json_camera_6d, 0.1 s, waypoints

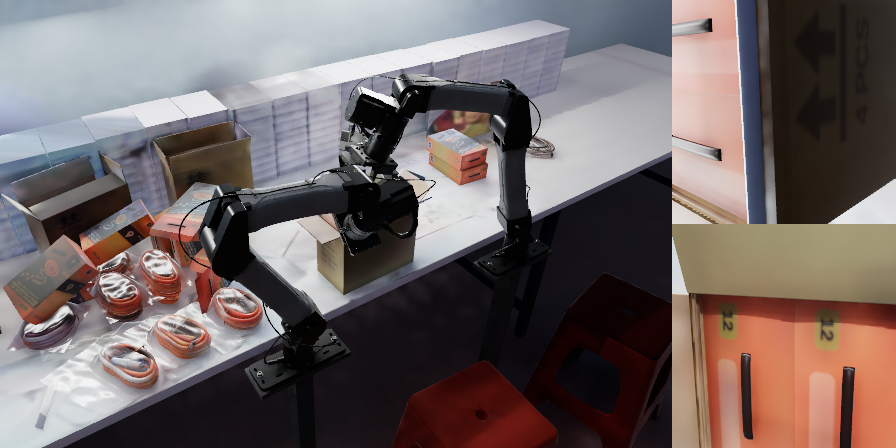R 48 -82 1225, -42 78 47, 75 0 66, 85. L 29 18 1165, -15 16 98, 38 92 -9, 2. Camera 884, 0 -82 -58
{"right": {"position": [0.048, -0.082, 1.225], "rotation": [-0.507, -0.632, 0.586, 0.754, 0.004, 0.657], "gripper": 0.085}, "left": {"position": [0.029, 0.018, 1.165], "rotation": [0.912, -0.360, 0.197, 0.383, 0.919, -0.093], "gripper": 0.002}}

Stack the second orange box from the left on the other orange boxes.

{"right": {"position": [0.056, -0.057, 1.246], "rotation": [-0.521, -0.613, 0.594, 0.795, -0.095, 0.599], "gripper": 0.086}, "left": {"position": [0.028, 0.016, 1.164], "rotation": [0.909, -0.372, 0.187, 0.391, 0.917, -0.079], "gripper": 0.000}}
